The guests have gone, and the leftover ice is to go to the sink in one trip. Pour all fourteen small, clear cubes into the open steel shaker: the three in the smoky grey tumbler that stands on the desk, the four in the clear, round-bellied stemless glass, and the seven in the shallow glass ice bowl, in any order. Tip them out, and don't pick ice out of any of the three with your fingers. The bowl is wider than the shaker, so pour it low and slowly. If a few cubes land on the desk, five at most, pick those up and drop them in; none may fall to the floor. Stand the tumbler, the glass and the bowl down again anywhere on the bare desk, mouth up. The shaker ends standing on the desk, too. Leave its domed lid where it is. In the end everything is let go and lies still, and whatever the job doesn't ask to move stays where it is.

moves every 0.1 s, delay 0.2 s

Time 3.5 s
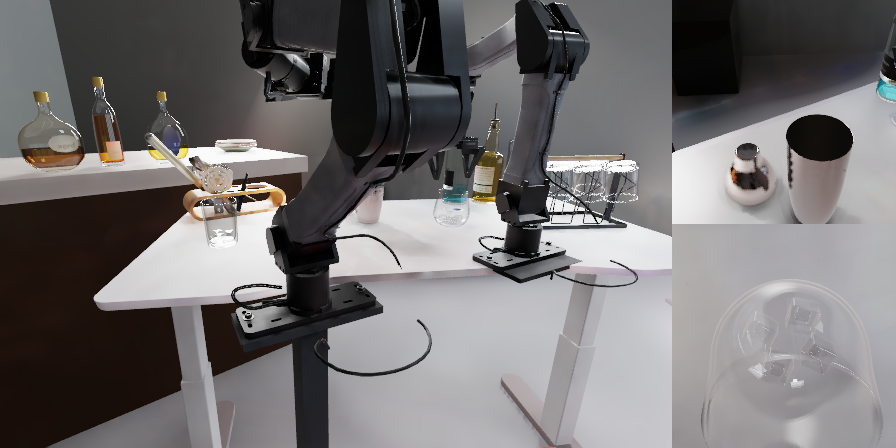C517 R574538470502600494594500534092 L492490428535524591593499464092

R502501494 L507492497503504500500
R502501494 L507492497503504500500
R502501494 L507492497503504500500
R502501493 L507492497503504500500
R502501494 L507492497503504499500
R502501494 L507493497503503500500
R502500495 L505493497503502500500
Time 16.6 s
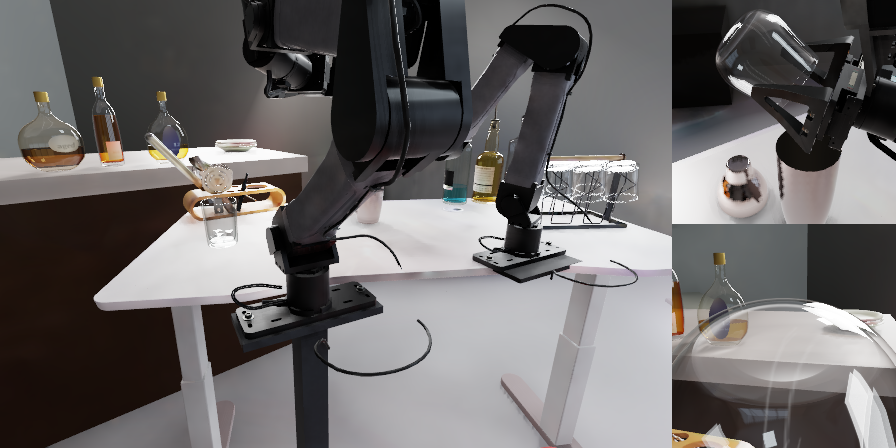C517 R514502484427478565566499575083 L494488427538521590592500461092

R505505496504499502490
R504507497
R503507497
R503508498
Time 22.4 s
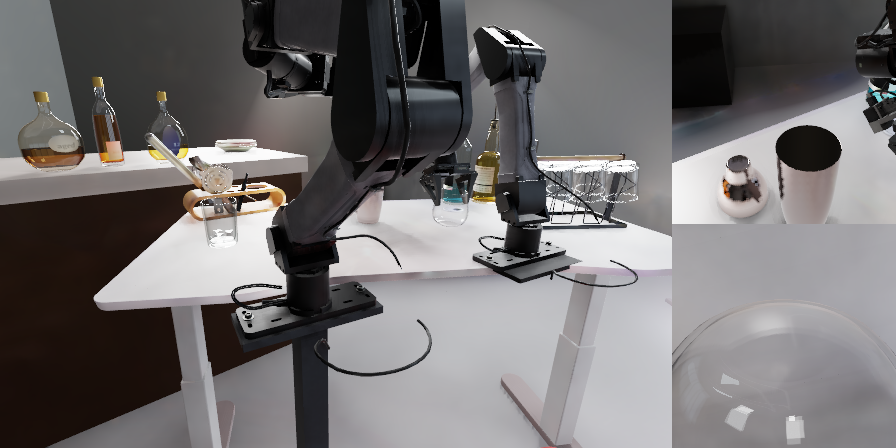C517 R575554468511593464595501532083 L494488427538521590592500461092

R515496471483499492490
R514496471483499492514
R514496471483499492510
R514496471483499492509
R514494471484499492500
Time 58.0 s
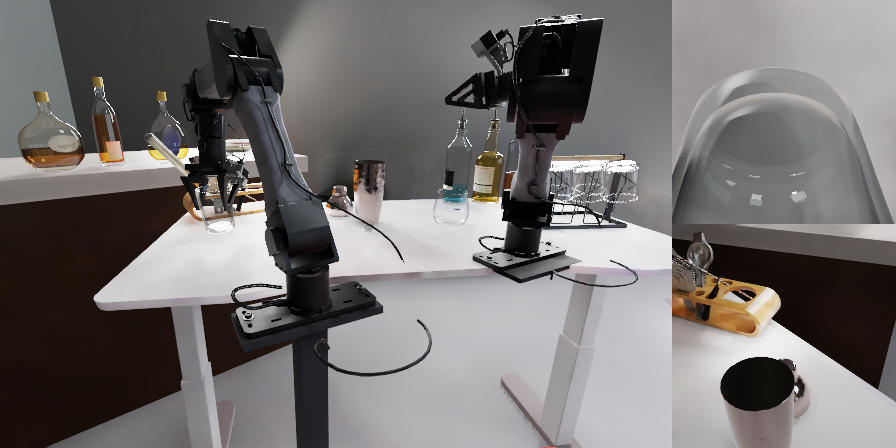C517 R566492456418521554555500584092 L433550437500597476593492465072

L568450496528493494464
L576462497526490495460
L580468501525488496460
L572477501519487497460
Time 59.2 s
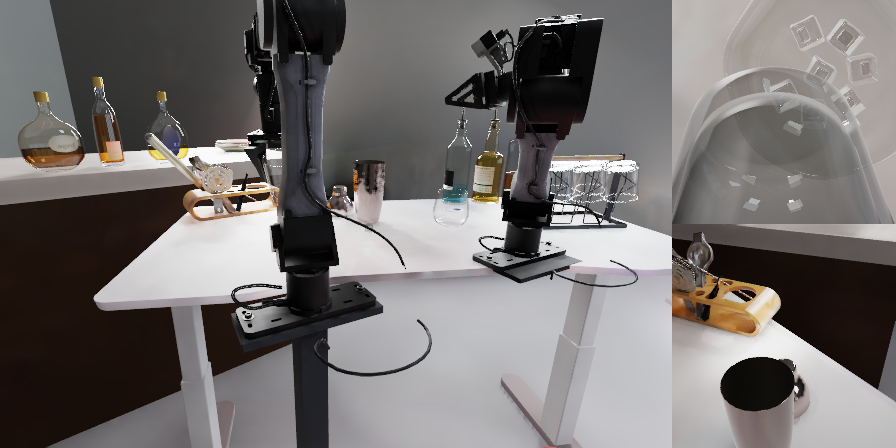C517 R566492456418521554555500584092 L473532428504599510599498484072

L502483506509499500490
L503483506509499500490
L503483506509499500490
L502483506509499500490
L502483506509500501490
L502483506509500501490
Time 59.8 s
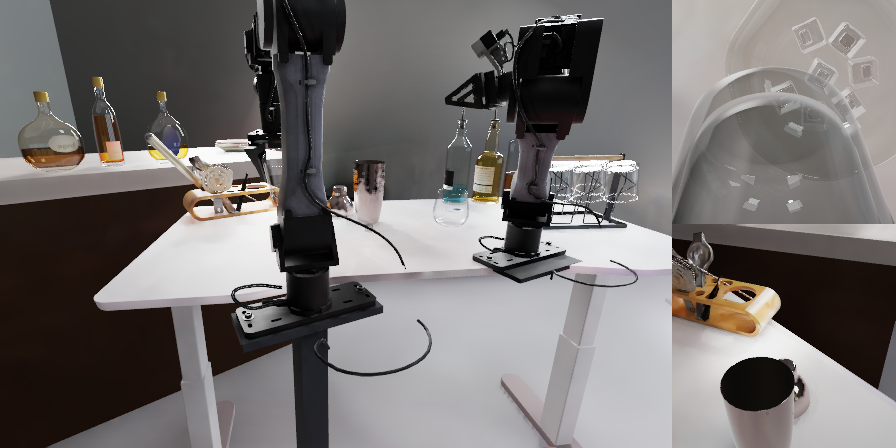C517 R566492456418521554555500584092 L473532429504599510599498485072

L503483506509500501490
L502483506509500500490
L502483506509500500490
L502483506509500501490
L503483506509500501490
L502483506509500501490
L502483506509500501490
L502483506509500501490
L502483506509500501490
L502483506509500501490
L502485505508500500490
L502489505506500500490
L502494505504500499490
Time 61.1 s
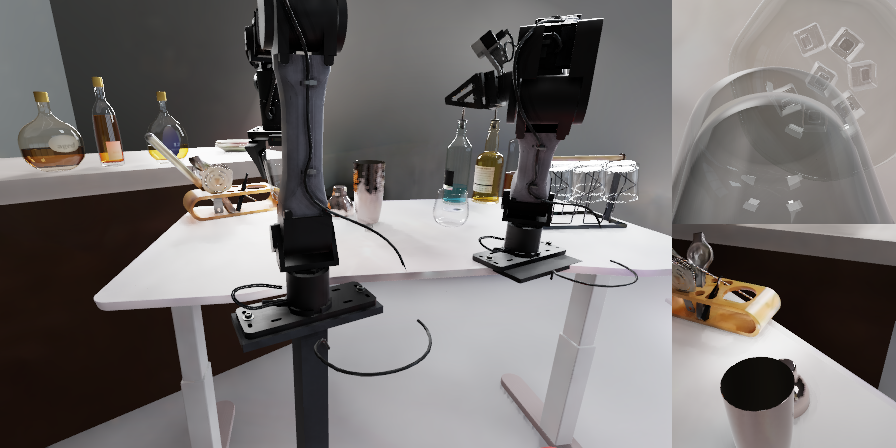C517 R566492456418521554555500584092 L473530429503599513599499485072

L501496506503500499490
L501496506503500499490
L498498501500498499490
L495501497496496499490
L487504492492491499490
L481508488487486499490
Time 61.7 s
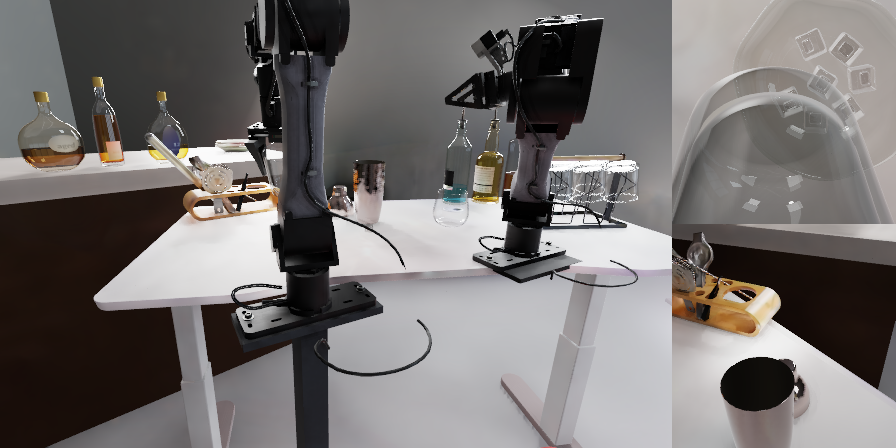C517 R566492456418521554555500584092 L473529429502599515599500485072

L470511481481479498490
L465514474477474497490
L462516468474471496490
L463516465473471494490
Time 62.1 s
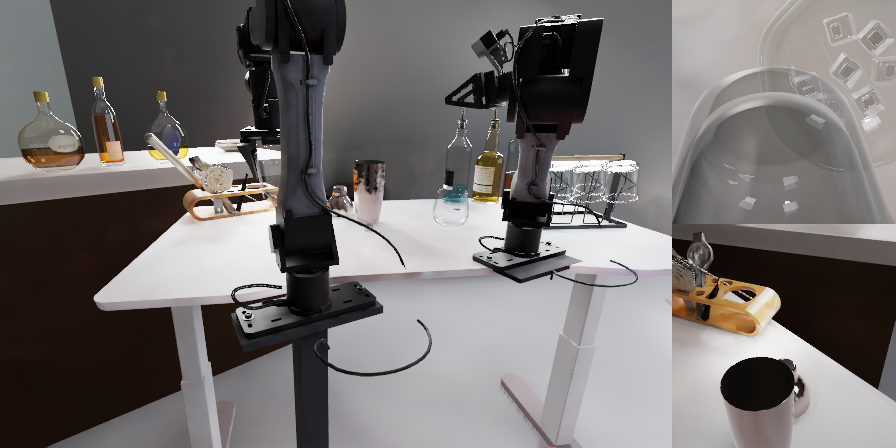C517 R566492456418521554555500584092 L468531427503600507600498499072

L465521463473471492490
L466526462474472490490
L467533467478475490490
L468537473482477491490
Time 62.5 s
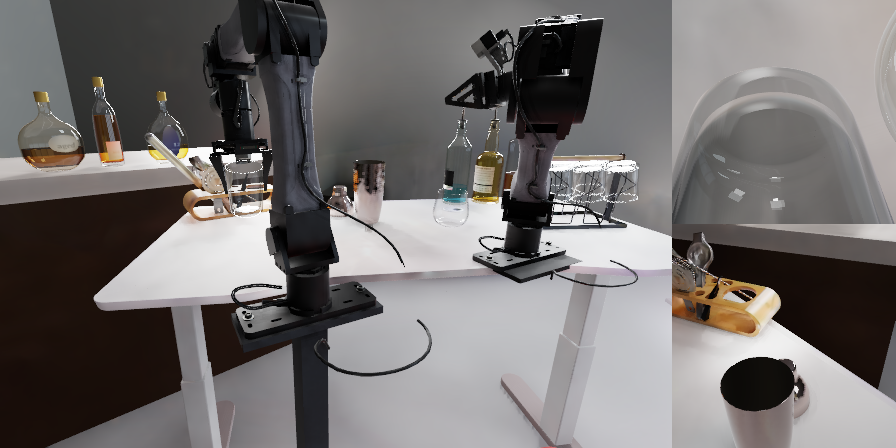C517 R566492456418521554555500584092 L454538420508599489595496530072

L478534479484484492490
L486531484486489493490
L496525487488494493490
L503521487489497493490
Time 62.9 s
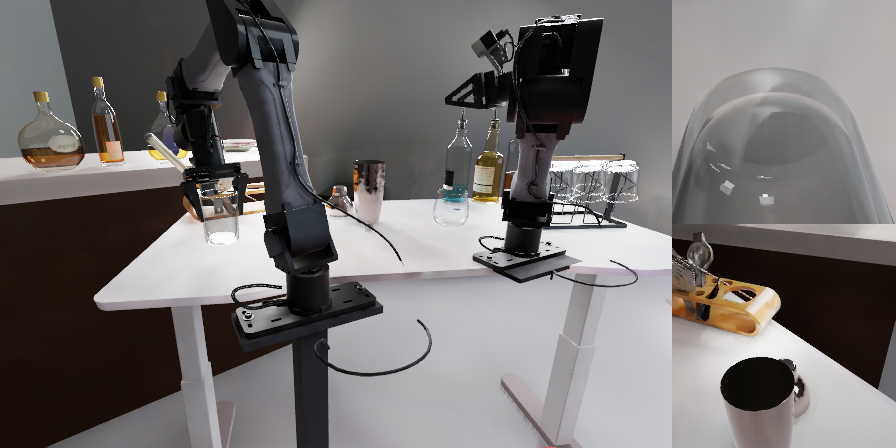C517 R566492456418521554555500584092 L445548414518596478586495550072

L505514486490498493490
L506510485490499493490
L507508484490499493490
L507506484490499493490
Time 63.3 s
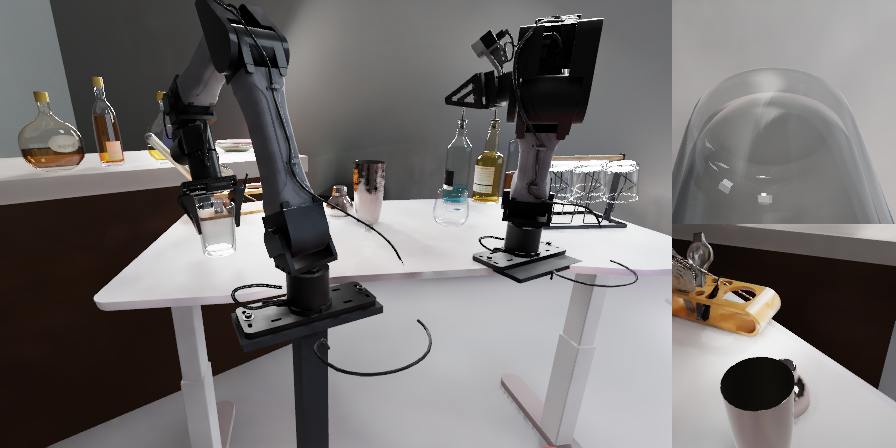C517 R566492456418521554555500584092 L443554414521595475584495554072

L507505484490499494520
L507504484490499494520
L507504484491499494518
L507504484491499494500
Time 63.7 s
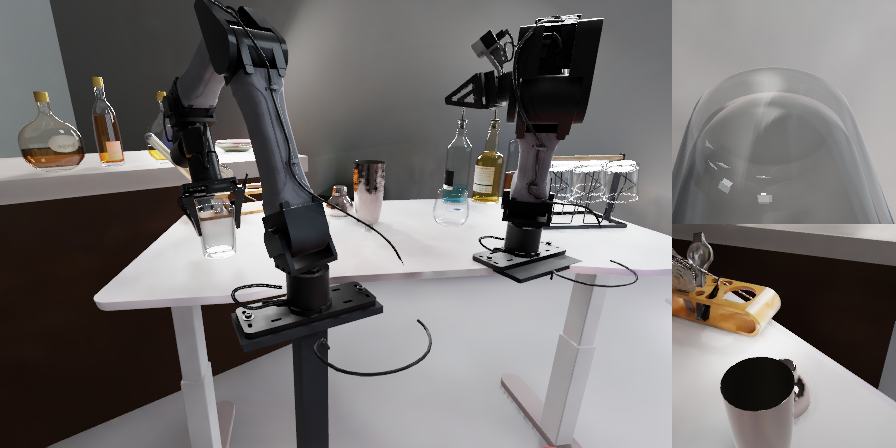C517 R566492456418521554555500584092 L443555414522594474584495554081

L507504484491499494500
L508504484491499494500
L508504484491499494500
L508504484491499494500
L507504484491499494500
L507504484491499493500
L508504484491499493500
L508504485491499493500
L508503485492500494500
L508503485492500494500
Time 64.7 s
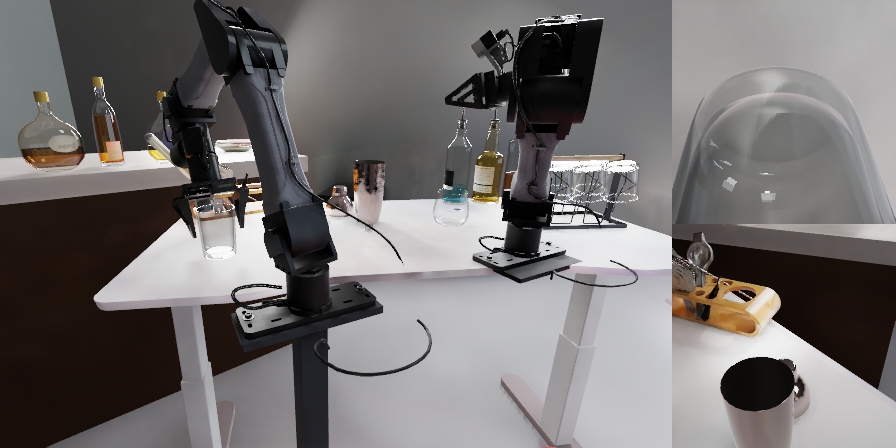C517 R566492456418521554555500584092 L443555414522594474584496554090

L508503485492500494500
L508503485492499494500
L508503485492499494500
L508503485492500494500
L508503485492500494500
L508503485492499494500
L508503485492499494500
L508503485492499494500
L508503485492500494500
L508503485492500494500
L508502486492500494500
L508502487493500494500
L508502487493500494500
L507502488493500494500
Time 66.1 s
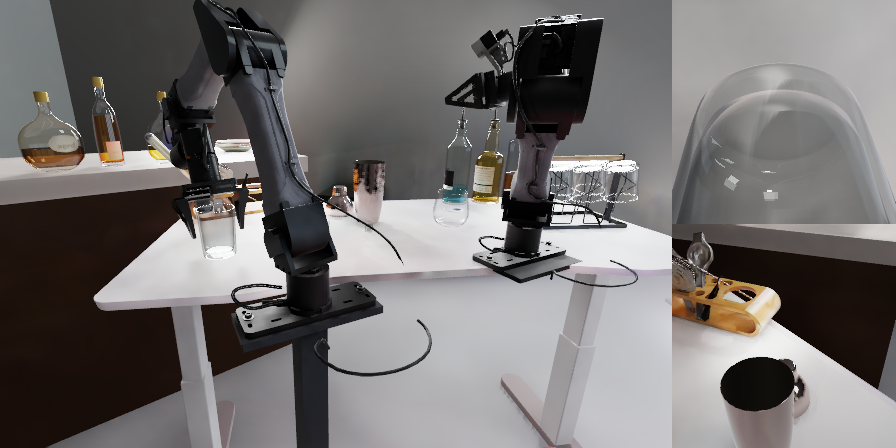C517 R566492456418521554555500584092 L443555413522594473584496554090

L507502488493499494500
L507502488494499495500
L506501489494500495500
L506501489494500495500
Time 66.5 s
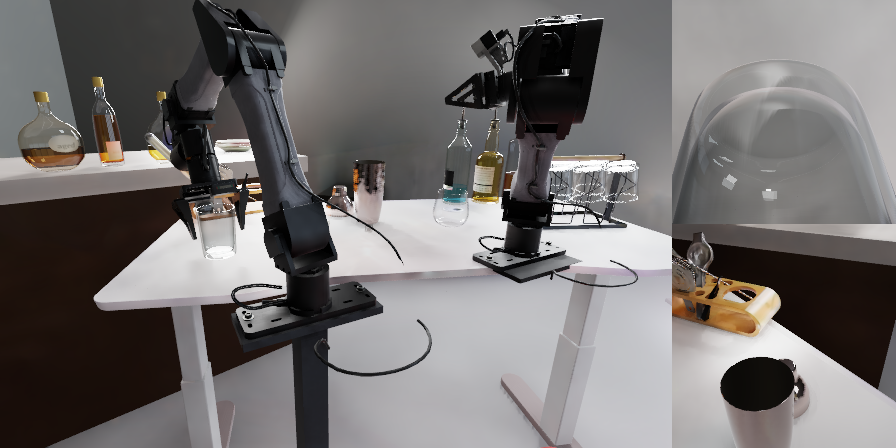C517 R566492456418521554555500584092 L443556413523593472584496555090

L506501489494500495500
L507494489496500496500
L508487489498500497500
L508475491502500499500
L508463493506500501500
L507450494511500503500
L506443495514501505500
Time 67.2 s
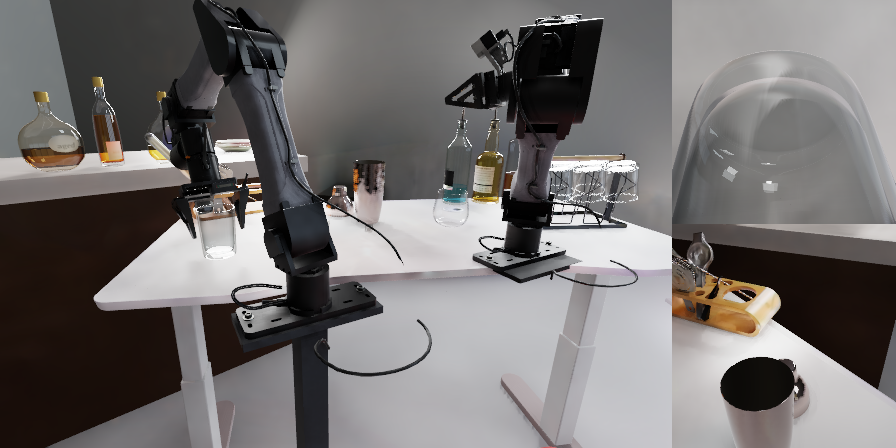C517 R566492456418521554555500584092 L443555412523593472584496555090

L511443500516504505500
L516447505517508505500
L525459516520516506500
L529470525523523507500
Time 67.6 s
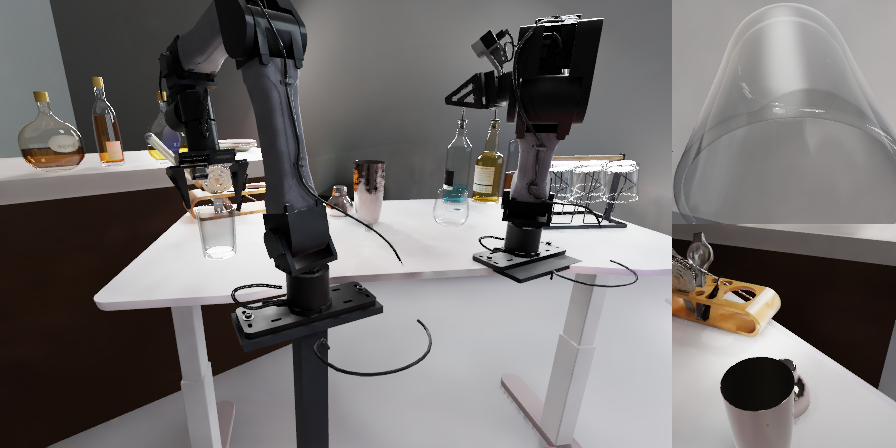C517 R566492456418521554555500584092 L443539412512598486584498555090

L540479533525531505500
L544485536525534504500
L548491538521537503481
L551494540518539503481
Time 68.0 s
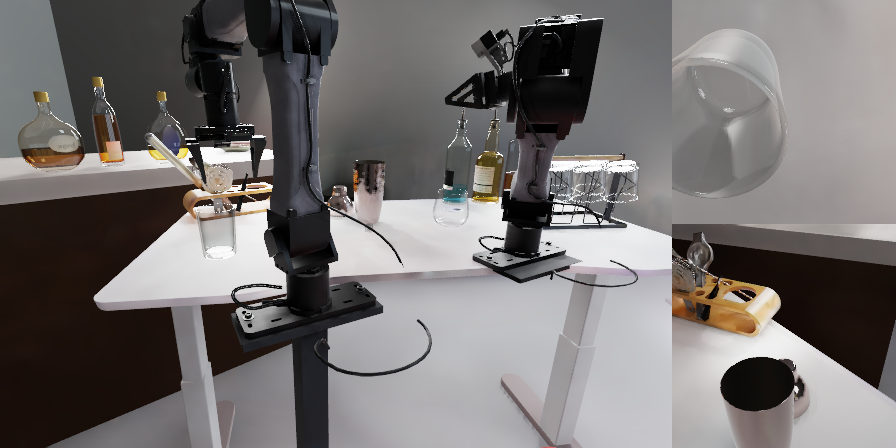C517 R566492456418521554555500584092 L452529417502600504593496536090

L548499537512536503469
L542502534509533504479
L529502525506524503469
L519503517505517502479
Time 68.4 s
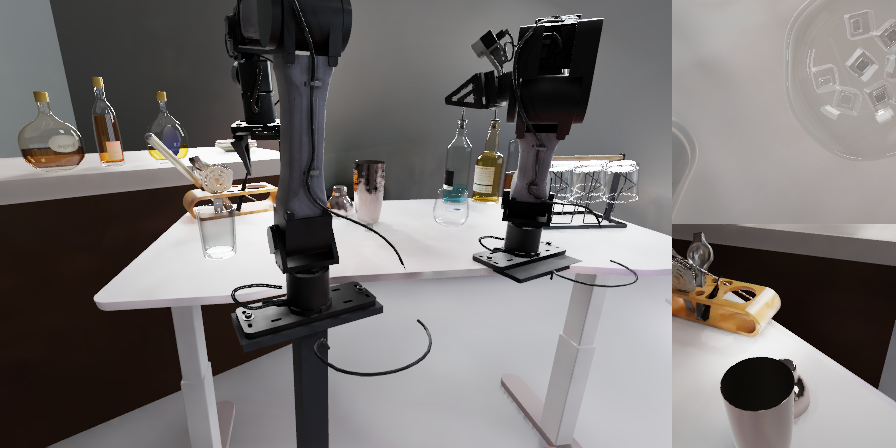C517 R566492456418521554555500584092 L468528426503599514600497500058

L508502512504510501489
L503502509503506501500
L501502508503505501500
L501502508503504501500
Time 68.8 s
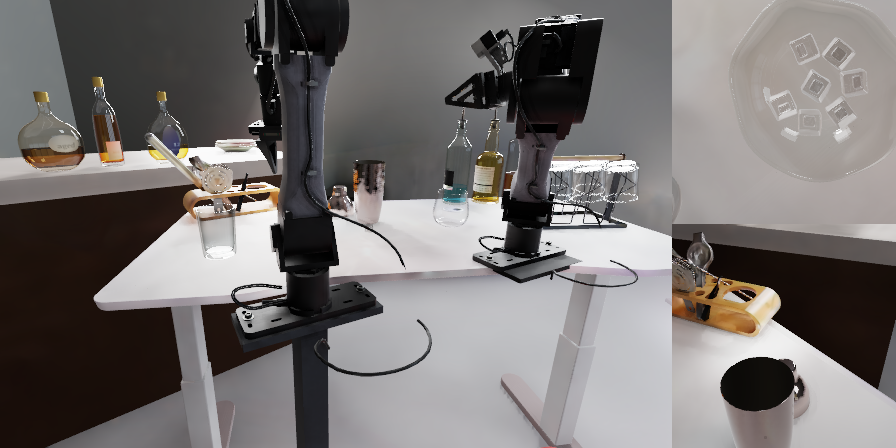C517 R566492456418521554555500584092 L474528429504599516599499485032

L501502508503504501500
L501502508503504501500
L501502508503504501500
L501502507503504501500
L501502506502504500500
L500501505501503500500
L500501504
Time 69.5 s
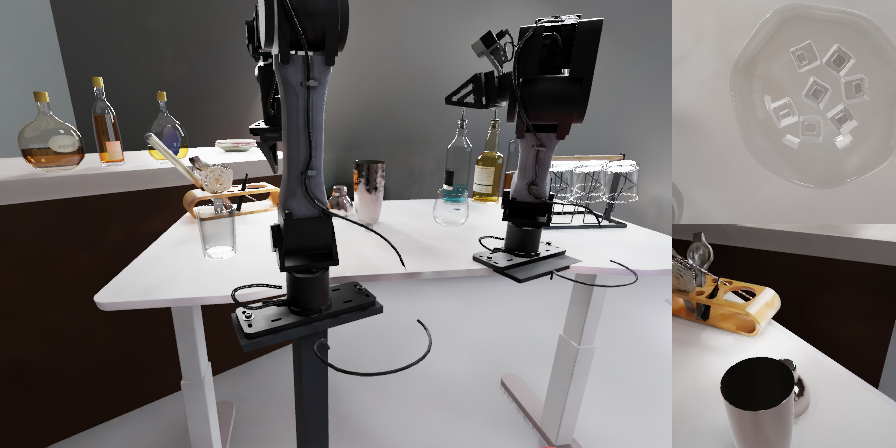C517 R566492456418521554555500584092 L474528430503598517599499483032

L501501503
L501501504
L500501503
L501501503
L501500504
L500500503
L500501503
L500501503
L500500503
L500501503
L501501503
L501501504
L500501503
L500501503
L499503505
L498506507500501499500
L494514512497501498500
L491521516494500497500
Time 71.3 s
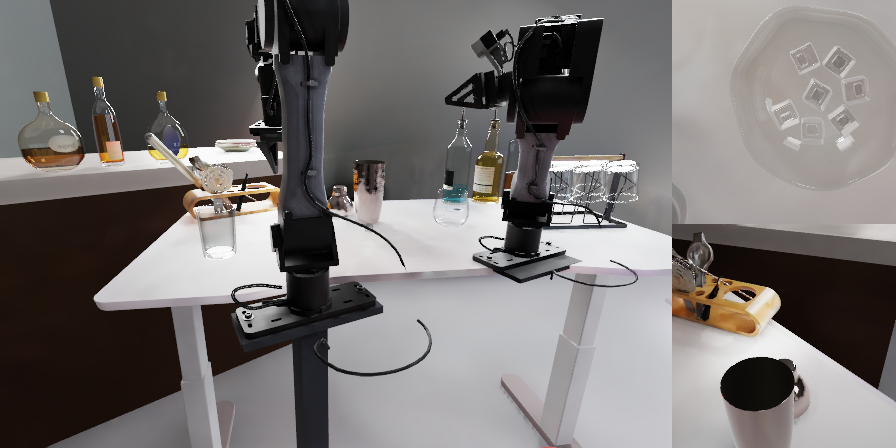C517 R566492456418521554555500584092 L474528431503598517598500482032

L489533520489501495500
L485538522487500494500
L484539522487500493500
L485539520488500493500
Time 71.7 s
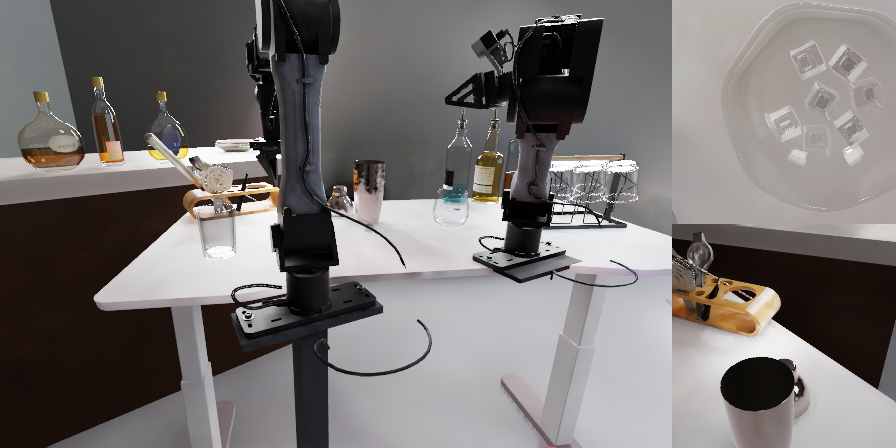C517 R566492456418521554555500584092 L473536433506599508598495481032

L489534516491500494500
L493531514494500495500
L498527508498499497500
L500526504500499498500
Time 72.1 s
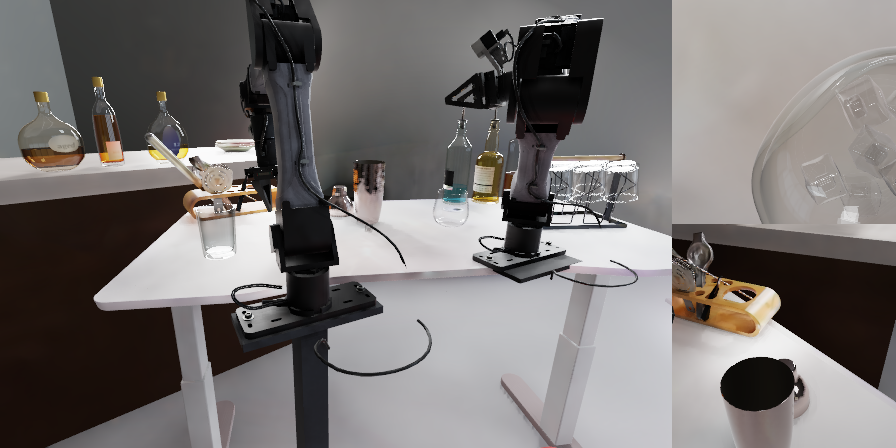C517 R566492456418521554555500584092 L468552438512599490598486484032

L502522500
L504521497
L504515497498499498500
L504510497497499497500
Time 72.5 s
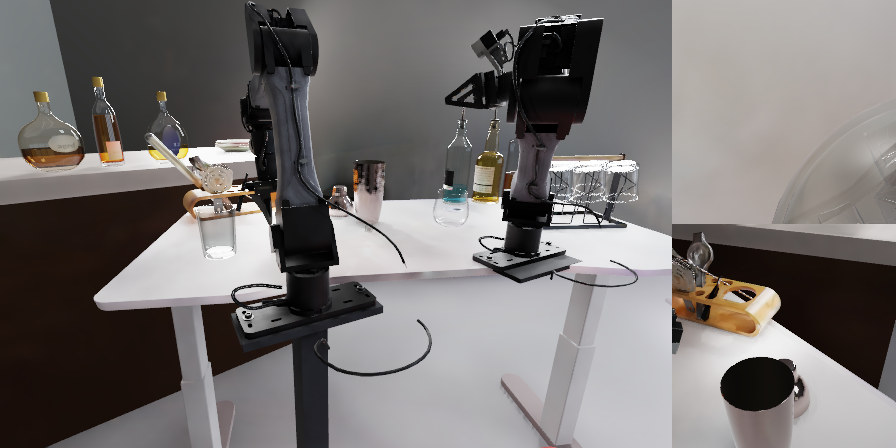C517 R566492456418521554555500584092 L468559439512599489598486484032

L503507497497499497500
L503507496497499497500
L503506496497499497500
L503505496497499497500
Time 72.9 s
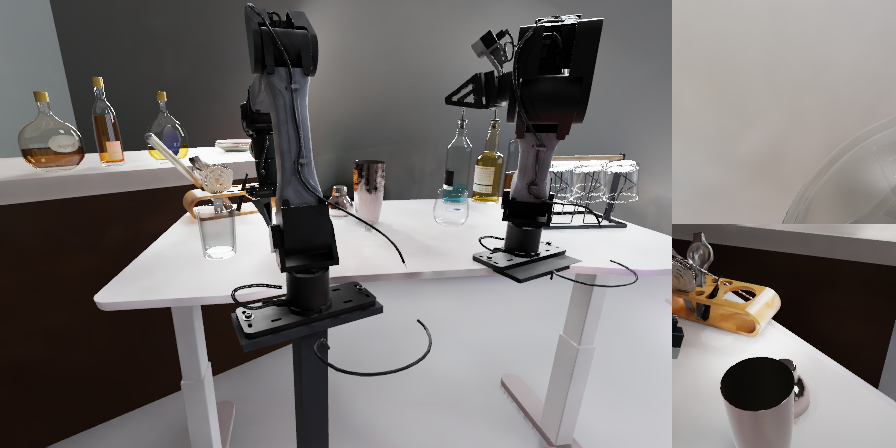C517 R566492456418521554555500584092 L468561439512599489598486484032

L503505496497499497500
L504505496497499497500
L504505496497499497500
L503505496497499497500
L503505496497499497500
L503505496497499497500
L504505496497499497500
L504505496497499497500
L504504496497499498500
L503503496498499498500
L503503496498499498500
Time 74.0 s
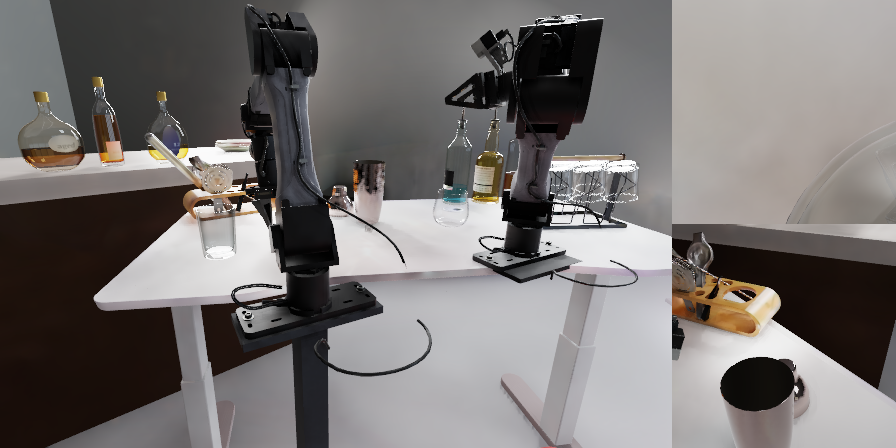C517 R566492456418521554555500584092 L468561439512599489598486484032

L503503496498499498500
L503503497498499498500
L503503497498499498500
L503502497498499498500
L503502497498499498500
L502502497498499498500
L502502497498499498500
L503502497498499498500
L503502497
L503502497
L503502497498499498468
L503502497498499498468
L503502497498499498488
L501502498499499499494
